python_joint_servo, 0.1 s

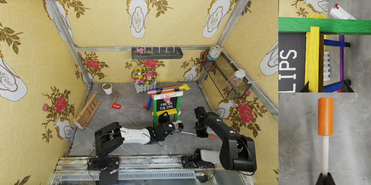R joints -6 73 39 -59 17 97, 162 -368 59, -7 -28 -96, -98 22 1, 7. L joints -75 104 62 16 -47 58, 253 -115 181, 88 -37 -30, -35 -7 -93, 43. Camera -140 64 889, 65 0 -76, -1 -100 -1
right.servo_j([-0.113, 1.270, 0.689, -1.023, 0.298, 1.689])
right.gripper.move(0.007)
left.servo_j([-1.308, 1.819, 1.086, 0.279, -0.821, 1.008])
left.gripper.move(0.043)

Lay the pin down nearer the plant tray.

right.gripper.move(0.000)
left.servo_j([-1.367, 1.740, 1.056, 0.242, -0.896, 1.005])
left.gripper.move(0.042)
